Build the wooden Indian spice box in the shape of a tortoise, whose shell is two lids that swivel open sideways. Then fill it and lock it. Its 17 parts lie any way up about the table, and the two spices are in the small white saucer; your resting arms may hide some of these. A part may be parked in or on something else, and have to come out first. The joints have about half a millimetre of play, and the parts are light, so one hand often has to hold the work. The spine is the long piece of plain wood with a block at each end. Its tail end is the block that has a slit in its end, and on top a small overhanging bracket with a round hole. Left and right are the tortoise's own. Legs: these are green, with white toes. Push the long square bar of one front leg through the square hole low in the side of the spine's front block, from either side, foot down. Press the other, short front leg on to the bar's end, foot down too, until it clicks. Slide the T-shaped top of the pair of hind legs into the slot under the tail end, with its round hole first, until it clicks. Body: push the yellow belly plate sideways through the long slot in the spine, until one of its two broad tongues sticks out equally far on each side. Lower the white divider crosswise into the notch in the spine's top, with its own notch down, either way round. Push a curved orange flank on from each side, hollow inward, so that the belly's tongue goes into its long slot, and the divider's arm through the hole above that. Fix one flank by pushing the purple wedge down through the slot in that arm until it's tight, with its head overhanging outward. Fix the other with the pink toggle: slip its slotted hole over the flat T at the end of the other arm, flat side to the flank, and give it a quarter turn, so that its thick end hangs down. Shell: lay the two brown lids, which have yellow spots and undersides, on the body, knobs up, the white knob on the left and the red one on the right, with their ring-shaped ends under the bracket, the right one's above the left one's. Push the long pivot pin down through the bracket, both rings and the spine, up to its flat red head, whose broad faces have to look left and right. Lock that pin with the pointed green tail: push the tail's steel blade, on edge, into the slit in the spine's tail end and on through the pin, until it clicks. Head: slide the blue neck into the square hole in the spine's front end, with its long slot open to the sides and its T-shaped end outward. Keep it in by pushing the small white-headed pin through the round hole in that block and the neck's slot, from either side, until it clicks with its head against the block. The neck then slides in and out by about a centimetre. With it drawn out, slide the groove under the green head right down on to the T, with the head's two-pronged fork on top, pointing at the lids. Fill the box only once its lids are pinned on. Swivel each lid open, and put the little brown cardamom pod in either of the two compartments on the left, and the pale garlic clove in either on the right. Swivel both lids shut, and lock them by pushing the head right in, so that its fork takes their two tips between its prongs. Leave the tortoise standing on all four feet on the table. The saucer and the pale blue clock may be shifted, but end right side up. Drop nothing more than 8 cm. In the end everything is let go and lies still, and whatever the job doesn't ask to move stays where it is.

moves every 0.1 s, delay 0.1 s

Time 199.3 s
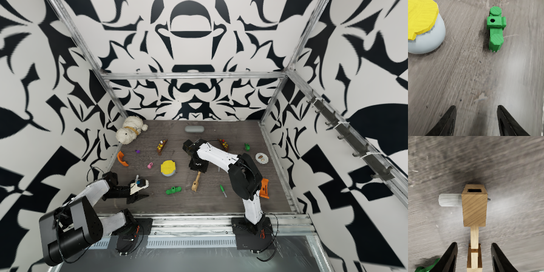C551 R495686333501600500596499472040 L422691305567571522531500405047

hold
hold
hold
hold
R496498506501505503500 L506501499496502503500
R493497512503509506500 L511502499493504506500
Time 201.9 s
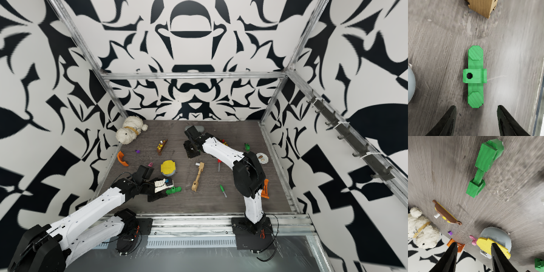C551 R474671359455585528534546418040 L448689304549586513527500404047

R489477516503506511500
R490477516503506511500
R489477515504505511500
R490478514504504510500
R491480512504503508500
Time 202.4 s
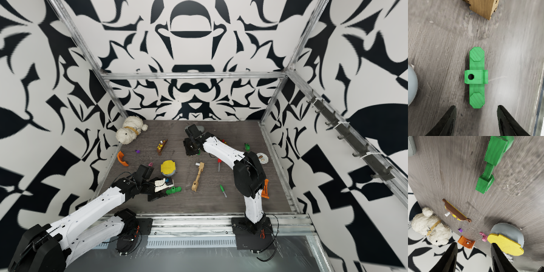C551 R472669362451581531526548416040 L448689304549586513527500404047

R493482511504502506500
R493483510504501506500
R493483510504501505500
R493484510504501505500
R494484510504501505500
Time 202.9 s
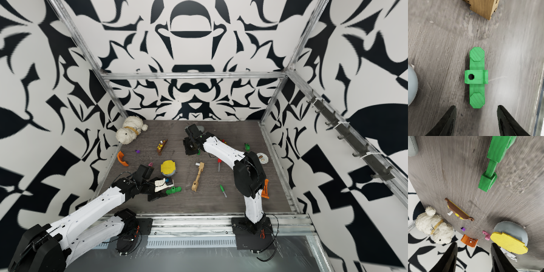C551 R472668362450580532524548416040 L448689304549586513527500404047

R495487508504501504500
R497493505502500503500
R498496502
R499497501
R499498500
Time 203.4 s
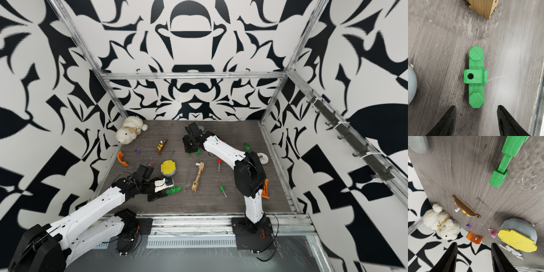C551 R470665365447578535521552417040 L448689304549586513527499404047

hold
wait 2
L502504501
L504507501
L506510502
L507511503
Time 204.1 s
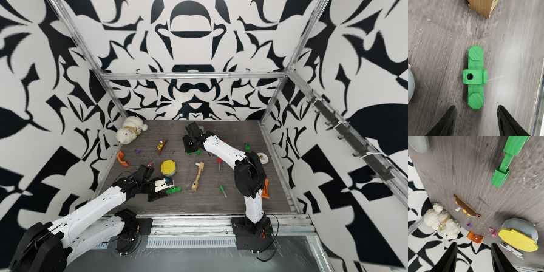C551 R470665365447577535521552417040 L448689304548587512527498404047

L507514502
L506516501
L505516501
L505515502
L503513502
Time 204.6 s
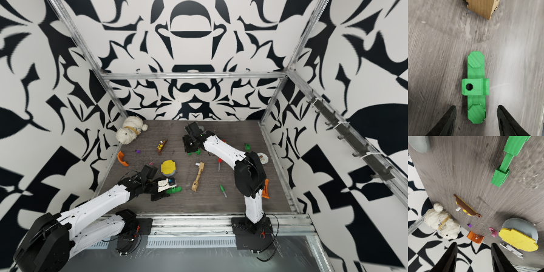C551 R470664365447577535521552417040 L451693305550586511526498403047

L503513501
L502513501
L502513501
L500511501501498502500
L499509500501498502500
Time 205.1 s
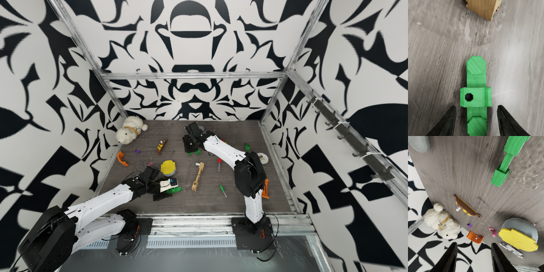C551 R470664365447577535521552417040 L453696306550586511525498403047

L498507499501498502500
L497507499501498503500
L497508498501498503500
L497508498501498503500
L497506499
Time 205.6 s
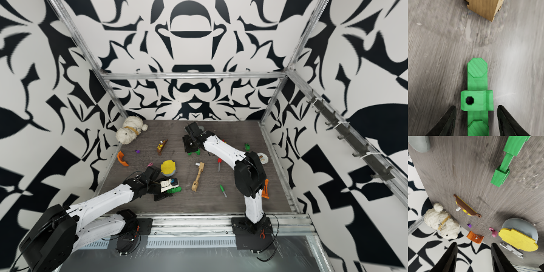C551 R470664365447577535521552417040 L453697306549586512526499403047

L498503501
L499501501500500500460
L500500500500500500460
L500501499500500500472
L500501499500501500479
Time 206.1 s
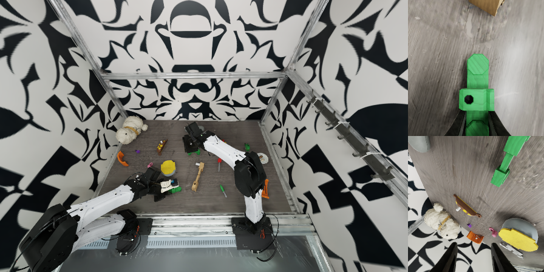C551 R470664365447577535521552417040 L453697306548587514527500404022

L499501499500500500479
L499500499499500500479
hold
hold
hold
L500500498
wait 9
L500487499
L500474499
L497463509502501497490
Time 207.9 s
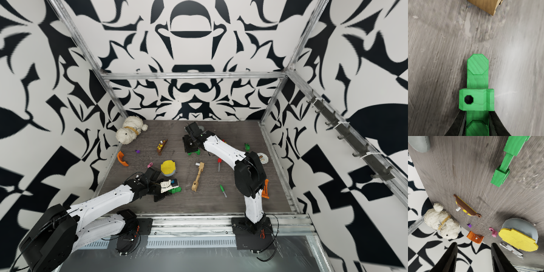C551 R470664365447577535521552417040 L452696304547588511527497404022

L497455522506501494490
L495459526507501493490
L498465530508503491490
L501470535510505489490
L503472538512505489490
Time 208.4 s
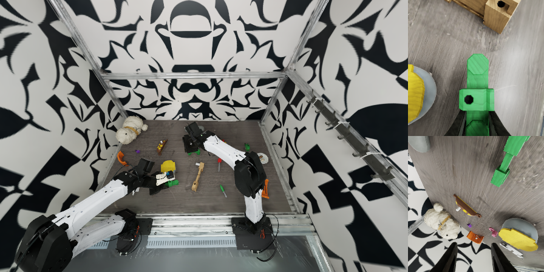C551 R470664365447577535521552417040 L449684312552584515529499404022

L507475544514506488490
L509475549517506487490
L510476553519505487490
L509476556521505487490
L508475558523505487490
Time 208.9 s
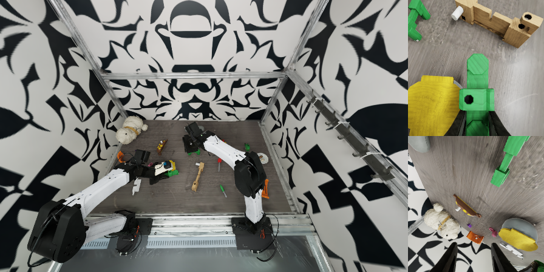C551 R470664365447577535521552417040 L449680325561577519527503404022

L507476559523505488490
L505477560524505488490
L503478560525505488490
L501479557525505489490
L500481558526505490490
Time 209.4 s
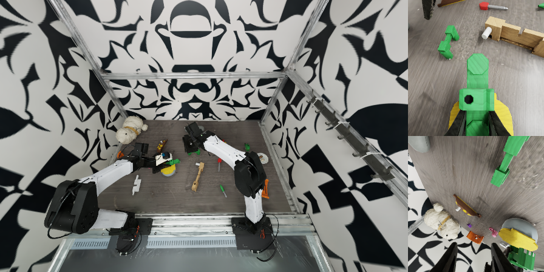C551 R470664365447577535521552417040 L449679344571564529525516405022

L499482559528506490490
L498483554527505491490
L498489552528505492490
L499493552529506492490
L500493548527505493490
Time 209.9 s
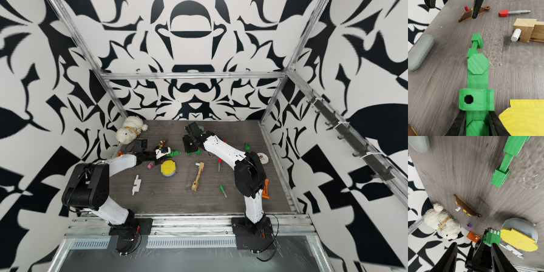C551 R470664365447577535521552417040 L448682360578551537524531408022

L504499543526504494490
L509499537526504495490
L510496531523504496490
R495507503500500500512 L507490523518502497490
R491512504500500499512 L505481518515502497490
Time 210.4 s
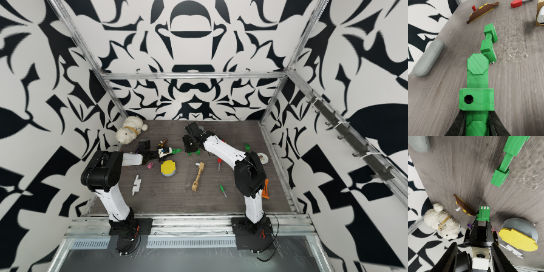C551 R470664365447577535521552417042 L448690369580542542523543413022

R489515506500500499507 L504478515513501497490
R488518509 L504482512510501498490
R487523508 L503485510509501498490
R488526508 L503486509508501498490
R489525507 L502487509507501498490
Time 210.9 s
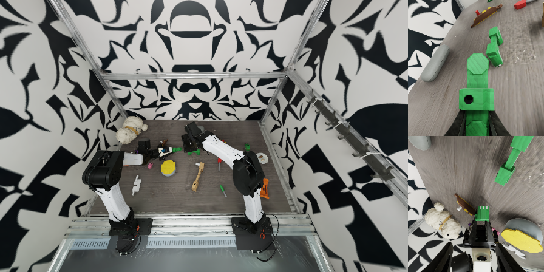C551 R468666366447577535521552417051 L449687371581538544523550416022

R489522508 L501491507505500499490
R490520508 L501496504
R490520508
R492519507 L500502499
R494517506 L499503499
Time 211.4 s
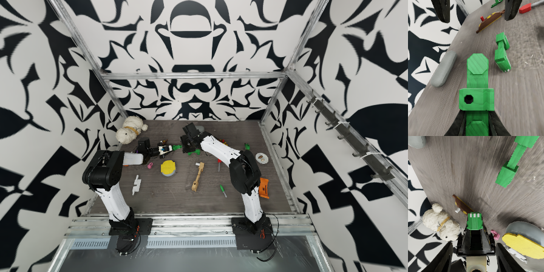C551 R466668367446577535521552417051 L450684373582534546523554419022

R495516505 L499503499
R495515505 L499503499
R495516505 L499503499
R495516505 L499503499
R497515504 L499503499
R499509502 L499503499
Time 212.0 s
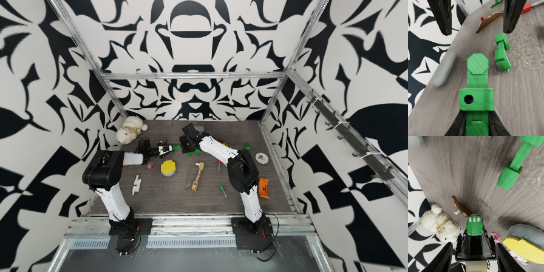C551 R465672368447578534521551417051 L450684373582534546523554419022

R500502502 L499502499
R500498501 L499502499
L499502499
L500502499
L500502499
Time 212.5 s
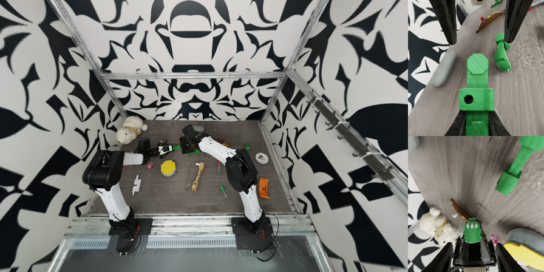C551 R465673368448578535521552417051 L450684373582534546523554419022

R496500501502499500500 L500502499
R493501502503499499500 L499502499
R491505504503499499500
R491510506
R493514506
R495514506
R496511505
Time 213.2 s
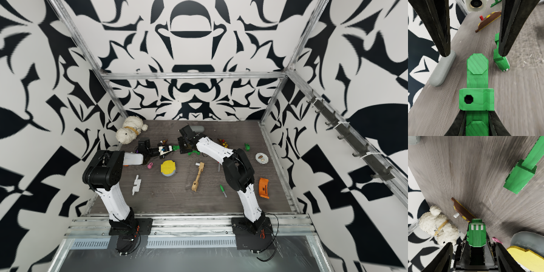C551 R461675370448577536522553418051 L450684373582535546523553418022

R495508504
R495508504
R495509504
R496509503
R498507501
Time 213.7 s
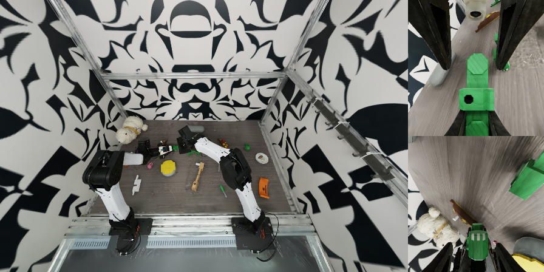C551 R460677371448577537522554419051 L450685373582535546523553418022

R499505500
R500503500
R500503500
R501504500
R501503500
R501503500
R501503500
R501503500500500500460
R501502500500500500460
